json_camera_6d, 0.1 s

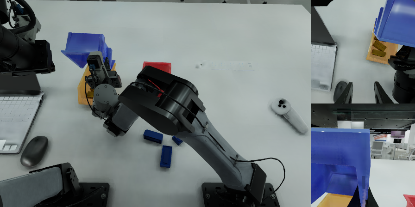R -168 -144 602, -4 -92 38, 100 -5 -2, 7. L -290 -93 468, -7 10 99, 99 -11 9, 36. Camera 567, 0 -58 -81
{"right": {"position": [-0.168, -0.144, 0.602], "rotation": [-0.035, -0.382, -0.924, 0.999, -0.050, -0.017], "gripper": 0.007}, "left": {"position": [-0.290, -0.093, 0.468], "rotation": [-0.116, -0.989, 0.095, 0.991, -0.108, 0.085], "gripper": 0.036}}

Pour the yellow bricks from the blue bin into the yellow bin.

{"right": {"position": [-0.168, -0.144, 0.602], "rotation": [-0.035, -0.381, -0.924, 0.998, -0.053, -0.016], "gripper": 0.000}, "left": {"position": [-0.290, -0.093, 0.468], "rotation": [-0.115, -0.989, 0.095, 0.991, -0.107, 0.085], "gripper": 0.036}}
